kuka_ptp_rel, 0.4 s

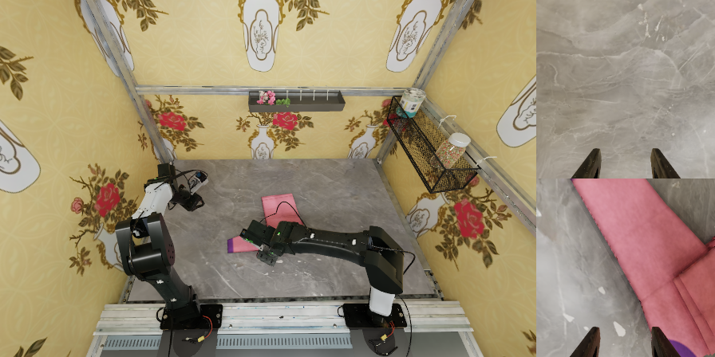R joints 66 106 81 -49 12 -1, 198 52 85, 29 16 -94, 88 -43 20, 40. L joints 14 101 77 -47 24 49, 398 339 116, 39 -31 -87, -63 -78 0, 40. Camera -122 50 877, 64 0 -77, -1 -100 0

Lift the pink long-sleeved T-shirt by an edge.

R: PTP_REL {A1 4.03, A2 5.30, A3 4.73, A4 1.08, A5 7.37, A6 13.36}
R: GRIP(40.4)
L: PTP_REL {A1 6.76, A2 -1.46, A3 -0.64, A4 -1.66, A5 -0.45, A6 1.58}
L: GRIP(40.0)
